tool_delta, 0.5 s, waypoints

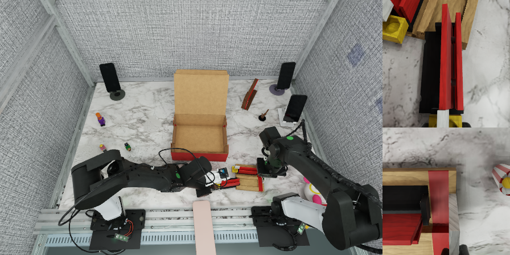R 296 805 298, 1 100 -1, 99 -1 -10, 6. L 94 819 263, 68 73 10, 15 0 -99, 23. Camera 856, 0 84 55, 100 0 0

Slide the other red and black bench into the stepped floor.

R500500500501501500494 L507488507486500516477
